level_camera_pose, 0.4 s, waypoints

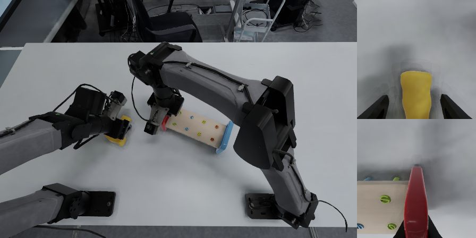R -42 494 238, 1 100 -1, -91 2 41, 16. L -225 535 212, 16 91 39, 93 -1 -38, 71. Camera 563, -1 92 40, 100 1 0
R490624309501600499409502541016 L444634303516591539593499462071

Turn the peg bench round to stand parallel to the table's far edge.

R490623310501600500409501542000 L444634303517590540593499462070
